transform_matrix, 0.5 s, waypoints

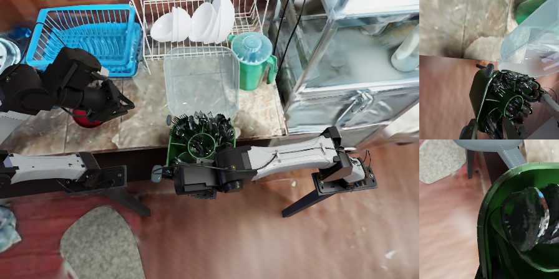R -41 73 172, 24 36 -90, 97 -12 20, 7. L 114 250 312, 27 -52 -81, 28 -76 59, 25. Camera -242 29 930, 39 1 -92, 0 -100 -1
right matrix: 0.037 0.971 0.235 -0.041 0.925 -0.123 0.361 0.073 0.379 0.204 -0.903 0.172; gripper: 0.007
left matrix: 0.923 0.275 0.268 0.114 0.380 -0.762 -0.524 0.250 0.060 0.586 -0.808 0.312; gripper: 0.025

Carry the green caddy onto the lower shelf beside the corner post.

right matrix: 0.380 0.788 0.484 -0.041 0.782 -0.553 0.287 0.013 0.494 0.269 -0.827 0.202; gripper: 0.000
left matrix: 0.936 0.241 0.258 0.113 0.347 -0.768 -0.538 0.251 0.068 0.593 -0.802 0.312; gripper: 0.026
